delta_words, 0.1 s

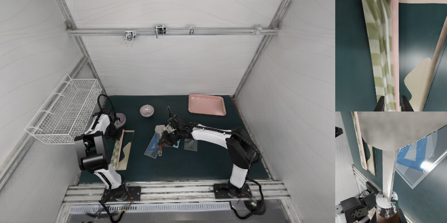R -39 762 373, -73 67 -12, 67 74 2, 18. L -323 797 425, 1 100 0, 100 -1 0, 19. Camera 877, 0 77 64, 100 0 0

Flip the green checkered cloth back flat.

R right 1 tipaway 0 close 13 L right 2 down 1 tipnear 1 tipright 1 close 1
